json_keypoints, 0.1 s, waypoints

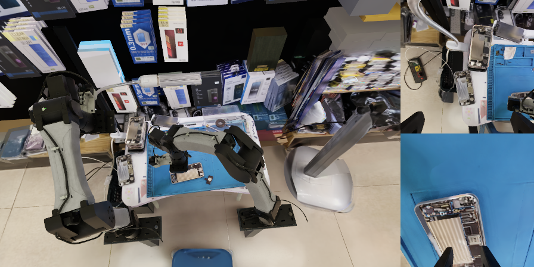R 219 60 40, 0 -1 -100, 100 -7 0, 31. L 277 296 302, 44 -1 -90, 2 -100 3, 92. Camera -151 -7 920, 51 -3 -86, -9 -100 -2
{"right": {"points": [219.5, 61.2, 159.6, 193.6, 61.7, 39.6, 244.4, 58.3, 39.5]}, "left": {"points": [225.0, 297.4, 410.4, 278.5, 239.7, 303.9, 276.0, 351.7, 301.0]}}

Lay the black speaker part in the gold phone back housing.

{"right": {"points": [210.1, 32.9, 168.7, 187.2, 42.9, 48.7, 231.8, 20.7, 48.7]}, "left": {"points": [224.9, 297.3, 410.5, 278.5, 239.7, 304.0, 275.9, 351.6, 301.1]}}
